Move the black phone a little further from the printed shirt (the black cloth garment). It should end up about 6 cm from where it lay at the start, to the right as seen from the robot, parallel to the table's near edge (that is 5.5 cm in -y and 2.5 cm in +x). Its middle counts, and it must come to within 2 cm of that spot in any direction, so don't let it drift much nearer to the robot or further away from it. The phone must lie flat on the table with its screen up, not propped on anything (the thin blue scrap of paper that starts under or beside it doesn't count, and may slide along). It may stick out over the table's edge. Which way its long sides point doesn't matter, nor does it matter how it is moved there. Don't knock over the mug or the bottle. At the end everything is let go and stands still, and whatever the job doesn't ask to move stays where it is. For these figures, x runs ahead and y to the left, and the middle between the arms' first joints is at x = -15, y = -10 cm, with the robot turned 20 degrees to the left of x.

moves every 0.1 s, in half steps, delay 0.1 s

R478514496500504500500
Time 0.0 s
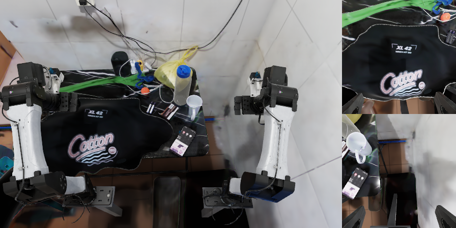C559 R578671360500590544600500500095 L405669361500588547600499502095

R457528489500508500500
R436538483500512500500
R433532480504518499500
R436530485506524499500
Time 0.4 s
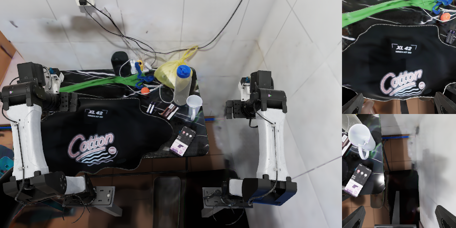C559 R570678357500592540600500500095 L405669361500588547600499502095

R459520492508524500500
R462522494506526499500
R456526493508528500500
R441534488506526499500
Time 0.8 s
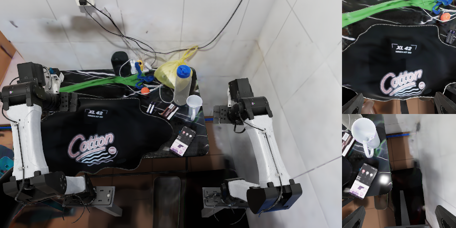C559 R558684355503592540600500493095 L405669361500588547600499502095

R459524492506522499500
R464522495508526500500
R460528496509526498500
R443542490507526497500
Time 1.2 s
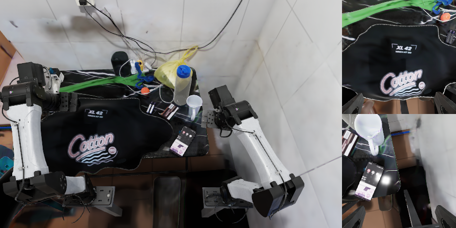C559 R550690353506592540599500487095 L405669361500588547600499502095

R460532494506522499500
R464534499506526499500
R460536498506526499500
R444548495505524497500
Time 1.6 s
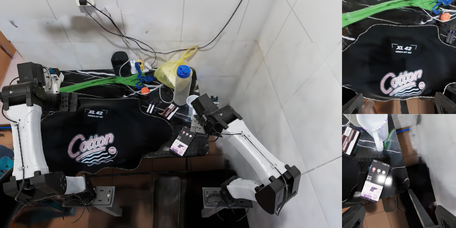C559 R541696351508591540598500480095 L405669361500588547600499502095

R460538498503520496500
R464540499505524497500
R461542500507524497500
R450554496507522497500
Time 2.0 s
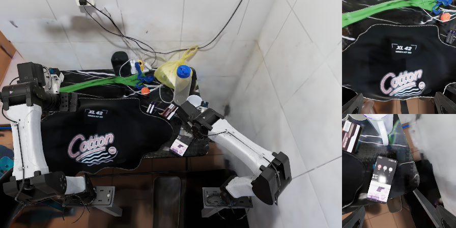C559 R531705349512592538596499472095 L405669361500588547600499502095

R464542499505520497500
R467544501507520497500
R464546505507522497500
R457560501505520497500
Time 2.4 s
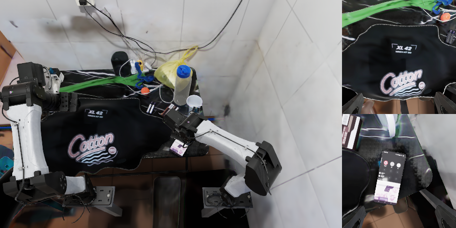C559 R524712348514592538594500465095 L405669361500588547600499502095

R469550502505516495500
R478548506505516497500
R484544509507516497500
R486546509505514495500
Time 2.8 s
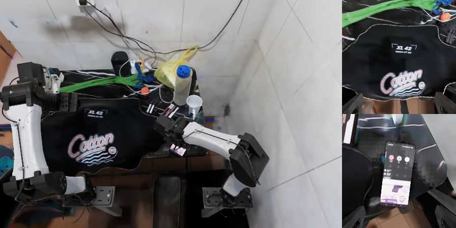C559 R517721348516592536591500458095 L405669361500588547600499502095

R491544506506512493500
R495532505506508493500
R501526506505508495500
R507522507504506493500
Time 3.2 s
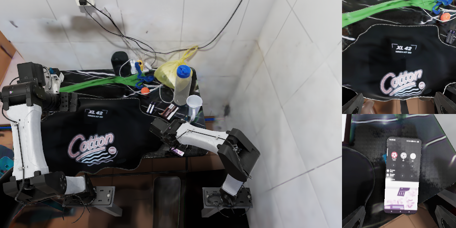C559 R514728349518592535588501453095 L405669361500588547600499502095

R509520506504504493500
R513520507504504491500
R515520507502504490500
R515520507502504490500
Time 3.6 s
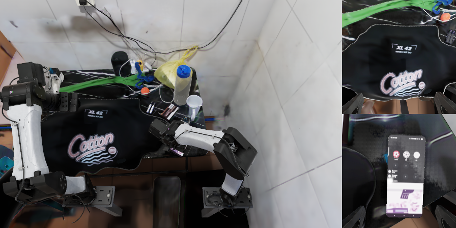C559 R513731350517592536588502452095 L405669361500588547600499502095

R517518508502504490500
R516512503502502490500
R516506503502502490500
R518504502502502490500
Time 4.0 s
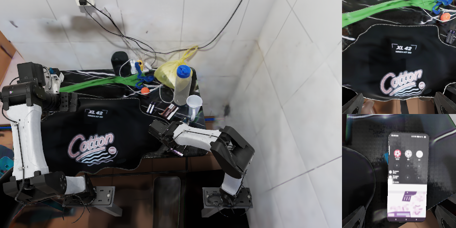C559 R513733351517592536587502451095 L405669361500588547600499502095

R518502502502502490500
R520502500502502490500
R520502500502502490500
R518502500500502490500
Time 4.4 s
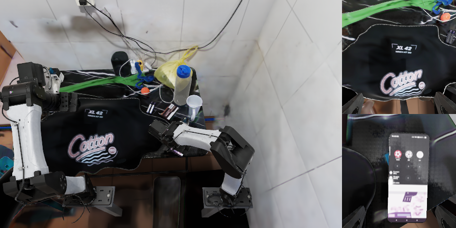C559 R513733351518591536587502451095 L405669361500588547600499502095

R514502501500502492500
R510500500
R504498499
hold
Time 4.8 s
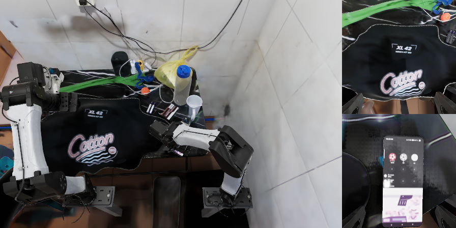C559 R515734351522591536587499450095 L405669361500588547600499502095

R498496502
R496496501
R496496501
R495496503
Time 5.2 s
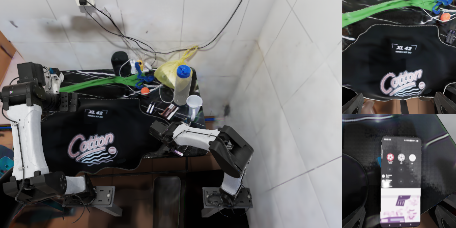C559 R516734350523591536587498450095 L405669361500588547600499502095

R495496503
R493496503
R496498501
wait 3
R505514505
R512526511500502502500
R512528511
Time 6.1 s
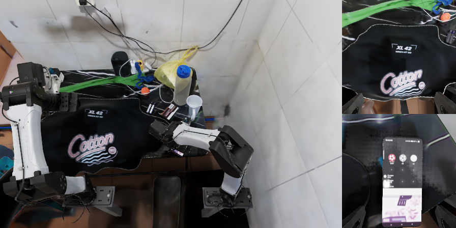C559 R515734351522591536586499450095 L405669361500588547600499502095

R515536507
R511538504
R509538504
R509536504498498498500
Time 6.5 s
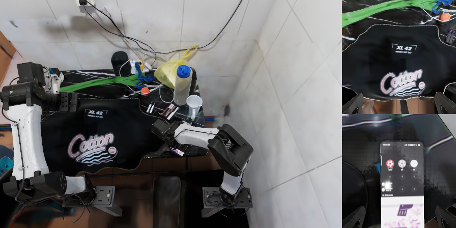C559 R517737353522590537585500448095 L405669361500588547600499502095

R507530504
R508530502
R510528502
R510530502
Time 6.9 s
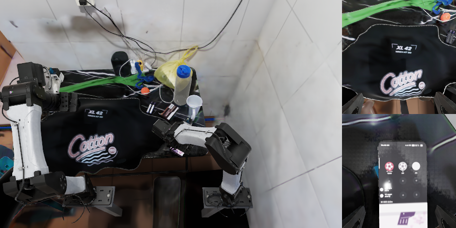C559 R518740354522590537585500448095 L405669361500588547600499502095

R510526500
R509522498
R507516497
R507514495
